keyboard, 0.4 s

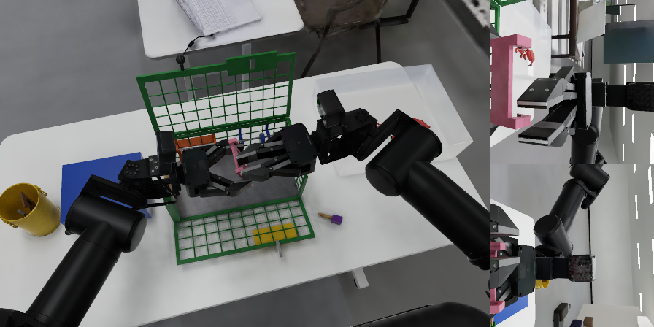R 3 585 306, -96 10 -28, -28 2 96, 23. L 0 642 338, 97 9 21, 21 0 -98, 72. Camera 863, 0 88 47, 100 0 0

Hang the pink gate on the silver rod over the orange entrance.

R> d18 r1 w4 x1 L> x41
